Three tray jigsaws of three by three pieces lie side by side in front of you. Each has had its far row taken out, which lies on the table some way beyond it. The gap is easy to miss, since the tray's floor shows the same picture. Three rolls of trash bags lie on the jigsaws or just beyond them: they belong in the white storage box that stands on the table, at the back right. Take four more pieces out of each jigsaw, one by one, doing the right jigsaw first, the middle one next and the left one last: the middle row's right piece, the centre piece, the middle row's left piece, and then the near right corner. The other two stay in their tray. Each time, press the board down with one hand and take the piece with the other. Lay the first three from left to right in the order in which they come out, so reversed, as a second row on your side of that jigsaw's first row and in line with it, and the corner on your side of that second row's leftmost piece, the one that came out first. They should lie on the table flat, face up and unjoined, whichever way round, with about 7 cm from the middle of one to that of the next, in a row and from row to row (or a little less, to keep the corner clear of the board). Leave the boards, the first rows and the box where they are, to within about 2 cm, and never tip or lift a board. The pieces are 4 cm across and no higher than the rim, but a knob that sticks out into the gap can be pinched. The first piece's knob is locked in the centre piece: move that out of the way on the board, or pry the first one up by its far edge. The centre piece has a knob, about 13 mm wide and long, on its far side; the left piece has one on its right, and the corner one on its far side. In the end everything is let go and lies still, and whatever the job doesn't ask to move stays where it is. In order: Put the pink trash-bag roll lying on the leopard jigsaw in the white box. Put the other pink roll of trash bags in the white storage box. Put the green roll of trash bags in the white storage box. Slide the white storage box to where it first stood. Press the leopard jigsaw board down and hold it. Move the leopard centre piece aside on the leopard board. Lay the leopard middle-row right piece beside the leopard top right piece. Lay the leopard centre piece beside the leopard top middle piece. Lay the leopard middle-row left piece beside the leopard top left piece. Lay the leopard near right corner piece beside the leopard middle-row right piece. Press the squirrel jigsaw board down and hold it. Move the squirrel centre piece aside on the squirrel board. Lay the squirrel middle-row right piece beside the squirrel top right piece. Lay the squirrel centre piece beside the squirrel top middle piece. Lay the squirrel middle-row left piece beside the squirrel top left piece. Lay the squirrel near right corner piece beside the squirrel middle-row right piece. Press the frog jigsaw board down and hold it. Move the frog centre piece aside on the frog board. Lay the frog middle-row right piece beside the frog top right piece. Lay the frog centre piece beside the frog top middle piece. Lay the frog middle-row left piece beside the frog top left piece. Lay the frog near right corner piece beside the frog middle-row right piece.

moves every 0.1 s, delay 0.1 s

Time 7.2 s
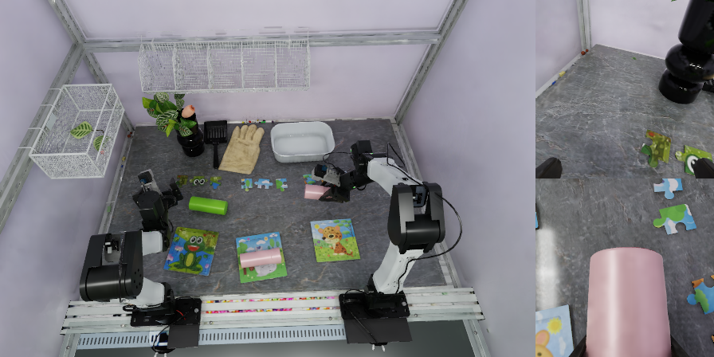C557 R544721378435576506514504599043 L409713383475530592595490529092

R499490504503500501490
R499495503
hold
hold
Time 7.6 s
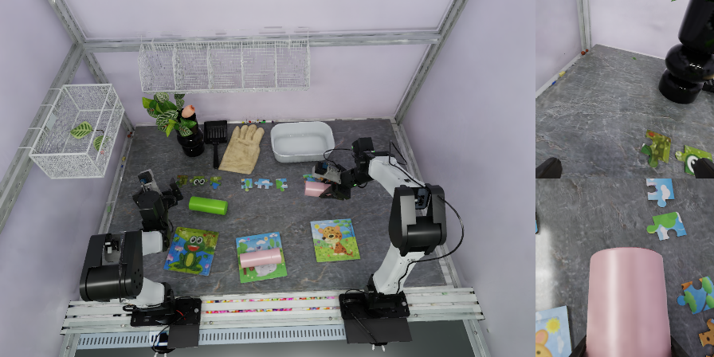C557 R544718379435575508514501599043 L409713383475530592595490529092

hold
R498491505500508501490
R497481510500516501490
R494480524500522500490
R492485535500526500490
